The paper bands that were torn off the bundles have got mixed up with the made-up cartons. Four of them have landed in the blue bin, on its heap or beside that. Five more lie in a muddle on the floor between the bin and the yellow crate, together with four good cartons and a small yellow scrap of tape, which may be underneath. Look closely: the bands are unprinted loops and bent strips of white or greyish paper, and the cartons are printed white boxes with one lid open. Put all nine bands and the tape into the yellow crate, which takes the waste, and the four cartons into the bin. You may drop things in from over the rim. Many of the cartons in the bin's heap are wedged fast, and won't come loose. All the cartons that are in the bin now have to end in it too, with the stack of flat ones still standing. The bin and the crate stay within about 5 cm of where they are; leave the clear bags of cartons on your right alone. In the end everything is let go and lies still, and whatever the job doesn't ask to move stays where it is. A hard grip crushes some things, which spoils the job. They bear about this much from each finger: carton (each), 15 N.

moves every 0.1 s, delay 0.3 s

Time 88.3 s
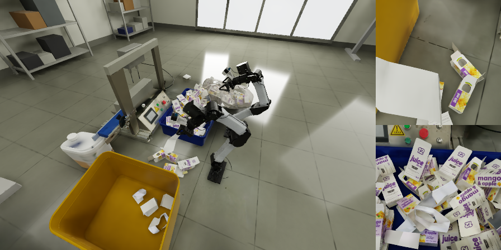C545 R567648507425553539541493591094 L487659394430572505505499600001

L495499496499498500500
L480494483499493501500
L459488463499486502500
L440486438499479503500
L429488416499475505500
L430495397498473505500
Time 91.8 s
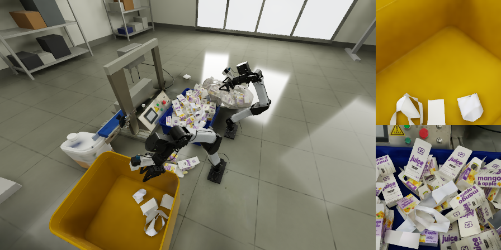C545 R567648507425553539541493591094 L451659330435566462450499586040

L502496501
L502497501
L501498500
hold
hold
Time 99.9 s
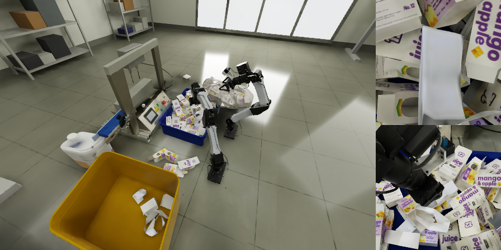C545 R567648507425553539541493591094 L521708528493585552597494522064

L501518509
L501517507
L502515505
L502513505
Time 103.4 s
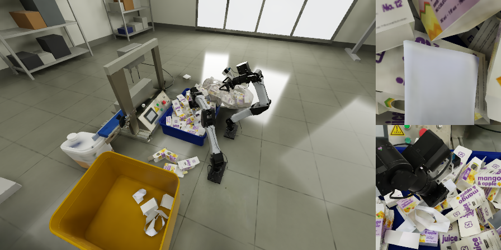C545 R567648507425553539541493591094 L519722536494586551597494523045

L503432475511497502500
L503440469510496502500
L503454460506495500500
L506459446504493499500
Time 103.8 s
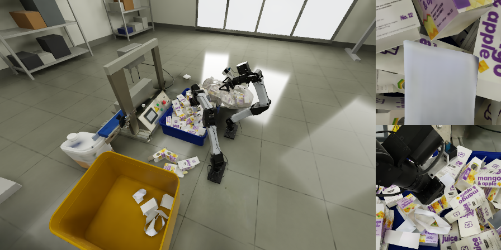C545 R567648507425553539541493591094 L520708530492582557597494523045

L506448442506492499500
L506443439507492499500
L505444438506492499500
L506453436504491498500
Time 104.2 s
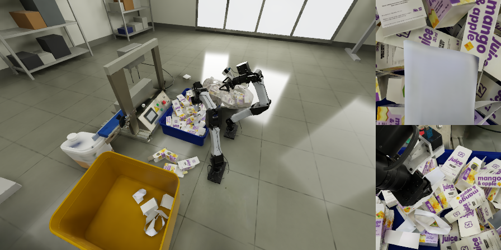C545 R567648507425553539541493591094 L523696519490580559596493527045

L507461435501491498500
L508464434500491497500
L508465433500491497500
L505477450500493498500
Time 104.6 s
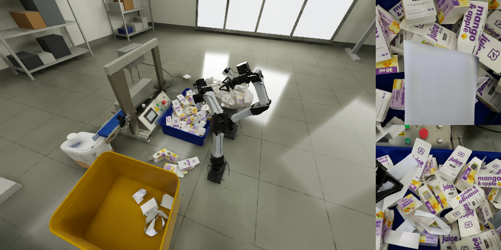C545 R567648507425553539541493591094 L524680504486575564594491532045

L503486468500495499500
L500495484
L499499491
L499498493
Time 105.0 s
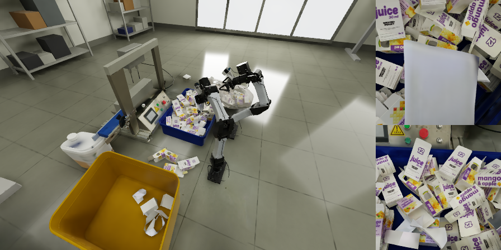C545 R567648507425553539541493591094 L527668485483575564591488539045

L499497494
L499497495
L499497495
L500497496
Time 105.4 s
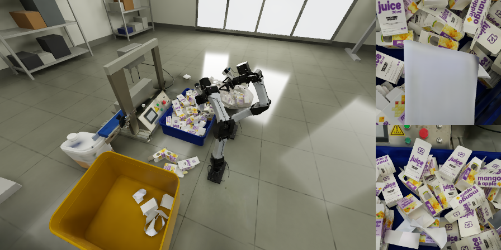C545 R567648507425553539541493591094 L527668484482576563591488540045

L500498497
hold
hold
hold
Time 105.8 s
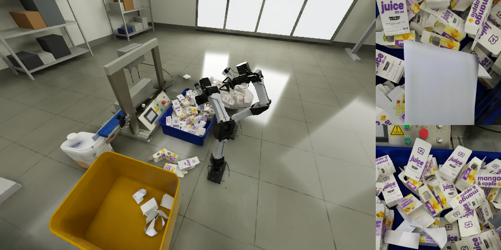C545 R567648507425553539541493591094 L526668482481575563590488541045

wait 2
L497500501
L490499499500498500500
L479499496500495500500
L466497493501491501500
L454496490501488501500
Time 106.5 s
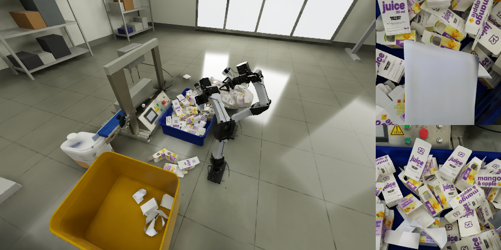C545 R567648507425553539541493591094 L526667482481575563590488542045

L444494486501485502500
L435493480502483503500
L428493471501481503500
L422492462501479504500
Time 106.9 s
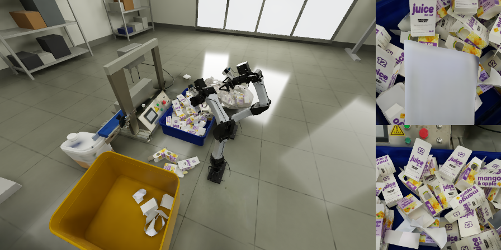C545 R567648507425553539541493591094 L513667478472575560584488553045

L418490453501478505500
L418492442500477505500
L420492431499476505500
L424491421499475505500
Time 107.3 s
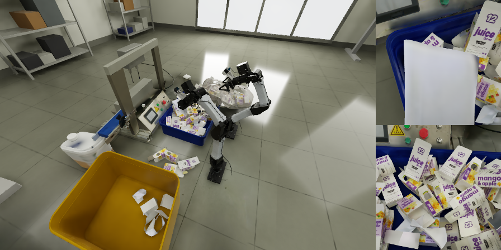C545 R567648507425553539541493591094 L488665466456573551567489574045

L431491411499474505500
L439492402498474505500
L449493395497474505500
L458493391497474505500
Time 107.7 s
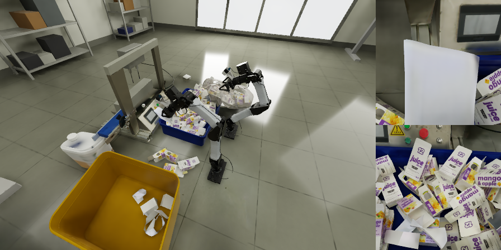C545 R567648507425553539541493591094 L461663440438571533539491592045

L469494389497475504500
L478493388496476504500
L488493391496477504500
L498495397496478503500
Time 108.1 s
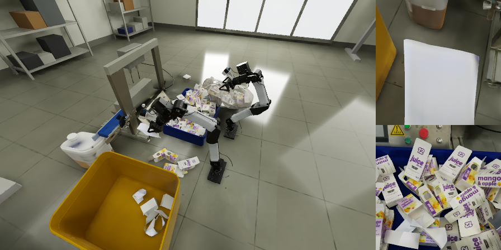C545 R567648507425553539541493591094 L444661402428569508504493600045

L506496405496480503500
L511496414496482503500
L513495423495485502500
L512494434495487503500
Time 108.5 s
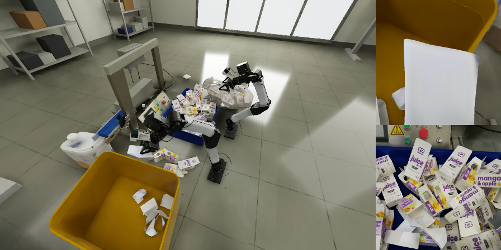C545 R567648507425553539541493591094 L442659363428567483473495596045

L510495446496490502500
L508497460496493501500
L501498474497497501500
L497500487
